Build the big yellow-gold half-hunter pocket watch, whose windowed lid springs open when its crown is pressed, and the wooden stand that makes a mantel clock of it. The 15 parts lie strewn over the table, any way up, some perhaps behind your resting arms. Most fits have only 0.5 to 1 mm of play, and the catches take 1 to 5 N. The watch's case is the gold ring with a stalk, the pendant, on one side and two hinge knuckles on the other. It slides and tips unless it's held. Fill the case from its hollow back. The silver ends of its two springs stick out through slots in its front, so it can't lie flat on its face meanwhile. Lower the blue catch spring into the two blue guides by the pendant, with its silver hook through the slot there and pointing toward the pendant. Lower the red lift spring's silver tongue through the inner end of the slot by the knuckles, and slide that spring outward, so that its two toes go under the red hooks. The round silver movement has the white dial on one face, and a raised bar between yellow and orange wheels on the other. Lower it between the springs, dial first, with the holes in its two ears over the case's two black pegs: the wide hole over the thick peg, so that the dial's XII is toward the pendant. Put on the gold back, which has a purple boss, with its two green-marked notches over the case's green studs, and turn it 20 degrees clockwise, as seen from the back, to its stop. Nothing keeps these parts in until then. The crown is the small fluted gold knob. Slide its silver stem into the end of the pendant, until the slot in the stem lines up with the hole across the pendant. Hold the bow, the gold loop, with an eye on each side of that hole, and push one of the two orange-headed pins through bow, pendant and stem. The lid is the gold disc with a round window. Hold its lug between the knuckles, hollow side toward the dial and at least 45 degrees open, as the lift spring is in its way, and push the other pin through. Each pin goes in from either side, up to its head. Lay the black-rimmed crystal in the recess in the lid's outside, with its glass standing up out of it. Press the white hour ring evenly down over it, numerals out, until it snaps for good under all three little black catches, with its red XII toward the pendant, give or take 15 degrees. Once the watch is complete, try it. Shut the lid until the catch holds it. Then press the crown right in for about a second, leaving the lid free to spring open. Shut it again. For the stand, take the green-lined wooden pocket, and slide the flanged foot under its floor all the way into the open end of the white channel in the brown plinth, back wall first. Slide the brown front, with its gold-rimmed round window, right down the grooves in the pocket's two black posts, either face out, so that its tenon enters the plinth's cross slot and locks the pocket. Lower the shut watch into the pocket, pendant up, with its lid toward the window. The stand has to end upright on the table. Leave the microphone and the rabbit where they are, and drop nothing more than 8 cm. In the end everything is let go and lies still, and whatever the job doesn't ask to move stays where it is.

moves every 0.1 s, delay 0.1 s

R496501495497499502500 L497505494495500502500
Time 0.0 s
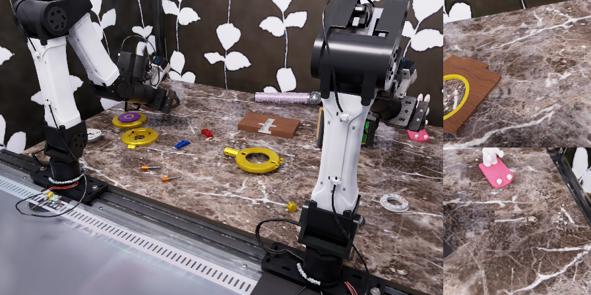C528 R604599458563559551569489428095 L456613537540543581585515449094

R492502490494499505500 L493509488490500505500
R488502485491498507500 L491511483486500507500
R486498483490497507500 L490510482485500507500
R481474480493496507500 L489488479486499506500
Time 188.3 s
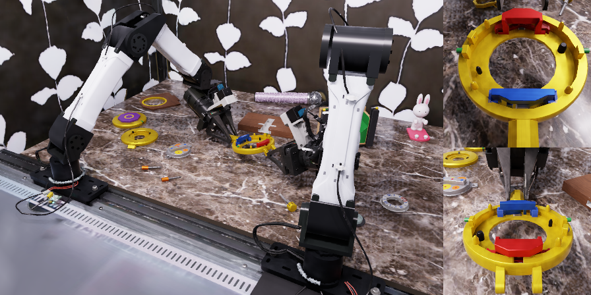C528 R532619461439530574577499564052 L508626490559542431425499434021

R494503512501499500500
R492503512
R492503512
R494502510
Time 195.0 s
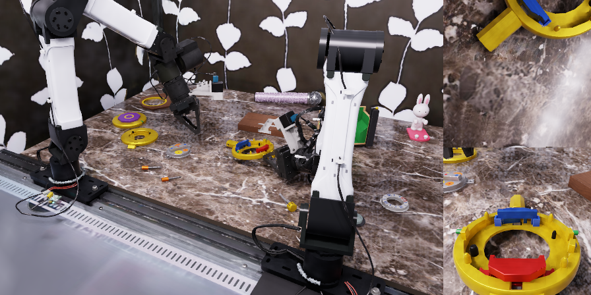C528 R529624466438530573576500565035 L483617487540590484504481402028

L474508503504477521500
L476506504504478520500
L482505506504482515500
L485504507505484514500
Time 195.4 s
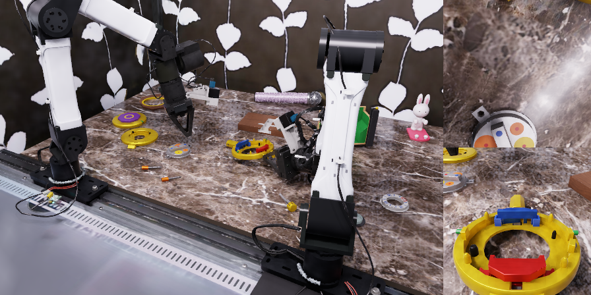C528 R529624466438530573576500565035 L475619485524597490525484405028

L489502508505486512500
L491500508506487511500
L493500509505488509500
L493500508505487511500
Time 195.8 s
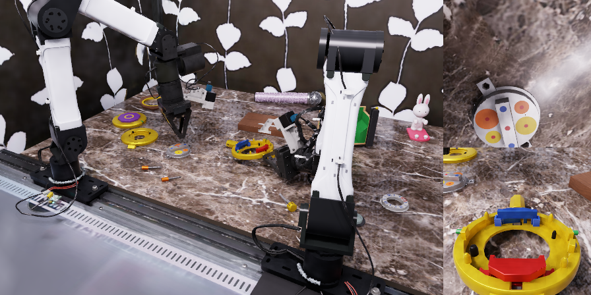C528 R529624466438530573576500565035 L471619484513599494538489408028

L493500507506486513500
L494501506506487512500
L495505507504490510500
L495507508503493508500
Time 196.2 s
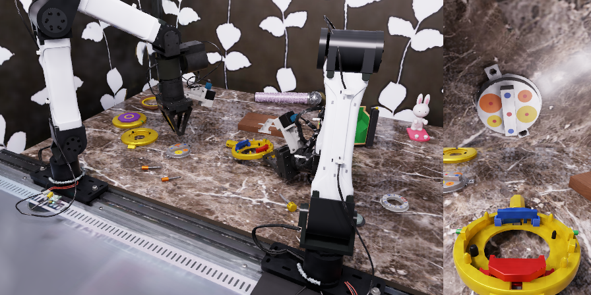C528 R529624466438530573576500565035 L470617484507600497547494412028

L498507509503496506500
L501506509503497504500
L502506509503498503500
L502506509503498503500
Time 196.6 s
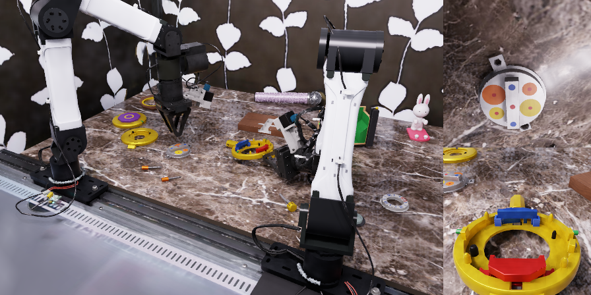C528 R529624466438530573576500565035 L469617484503600497550496414028

L502506508503499502500
L502503506503499501500
L502501504
L503500503
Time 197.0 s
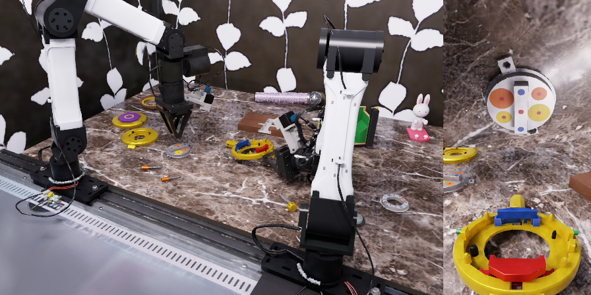C528 R529624466438530573576500565035 L468619485500600499552499414028

L502500501
hold
hold
hold
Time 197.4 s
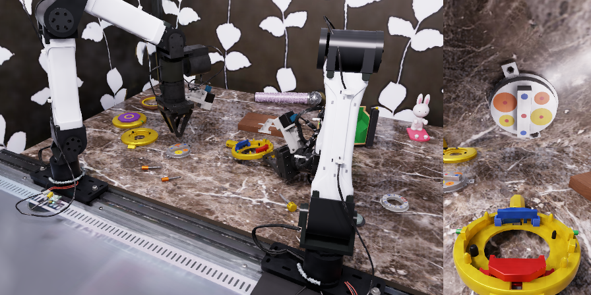C528 R529624466438530573576499565035 L469618486500600500552500414028

hold
L505505501500501498500
L509510504501501496500
L507516502501501497500
L502519499
L497520496498501501500
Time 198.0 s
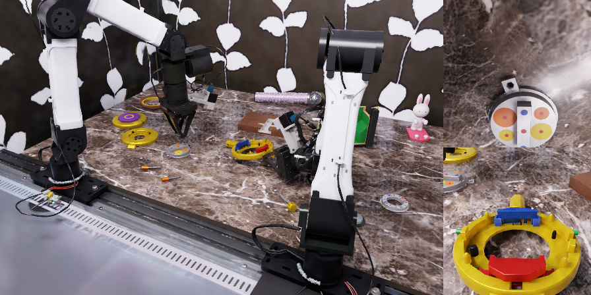C528 R529624466438530573576499565035 L471620487503600502552500414028

L496518496
L496515496
L494514495498501502500
L493514495498501502500
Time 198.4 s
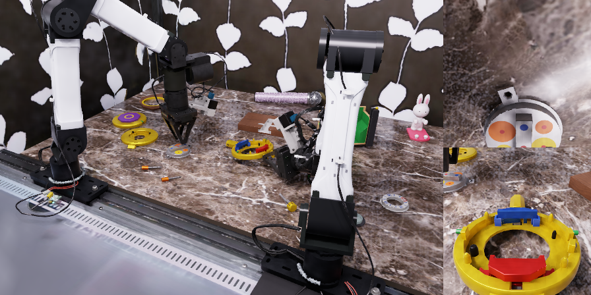C528 R529624466438530573576499565035 L471625487503600502552500414028

L493514495498501502500
L493513495498501502500
L494510495
L495507496
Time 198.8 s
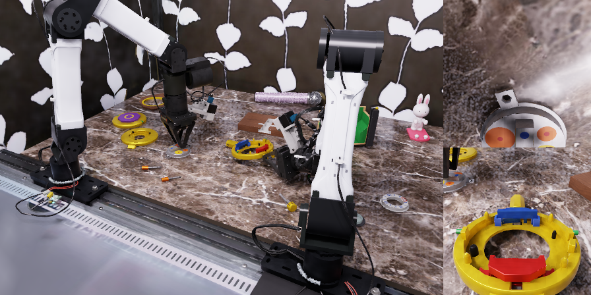C528 R529624466438530573576499565035 L471627487502600501552500414028

L495506496
L495506495
L494506495
L495505496
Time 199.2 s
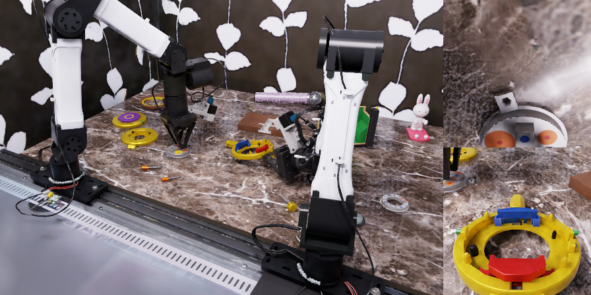C528 R529624466438530573576499565035 L470628487502600501552500414028

L497503497
hold
hold
hold
